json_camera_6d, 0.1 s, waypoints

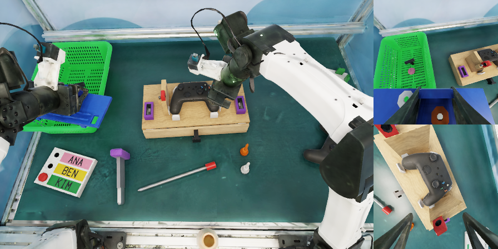R 93 -104 665, -21 18 96, 38 -89 25, 90. L -283 -85 583, 19 -33 93, 98 16 -14, 52. Camera 708, -5 -47 -88
{"right": {"position": [0.093, -0.104, 0.665], "rotation": [-0.902, -0.414, -0.122, 0.376, -0.892, 0.250], "gripper": 0.090}, "left": {"position": [-0.283, -0.085, 0.583], "rotation": [0.101, -0.930, -0.353, 0.977, 0.159, -0.139], "gripper": 0.052}}

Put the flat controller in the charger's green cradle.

{"right": {"position": [0.157, -0.082, 0.656], "rotation": [-0.760, -0.650, 0.003, 0.630, -0.735, 0.251], "gripper": 0.091}, "left": {"position": [-0.283, -0.086, 0.583], "rotation": [0.101, -0.929, -0.357, 0.979, 0.157, -0.132], "gripper": 0.046}}
